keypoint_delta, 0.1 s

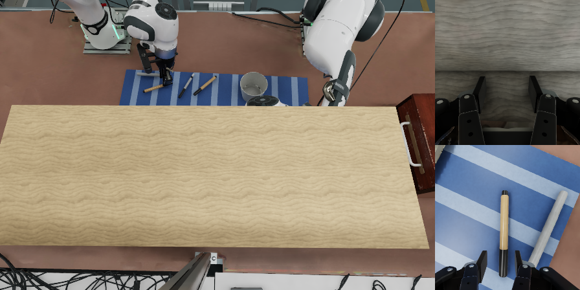R -241 982 638, -22 97 -9, -36 0 93, 40. L 95 739 13, 0 66 -75, -100 0 1, 52. Camera 1034, -1 95 32, 100 1 0

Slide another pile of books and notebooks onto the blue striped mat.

R497500502501500496498499504 L500507501504502502495502502
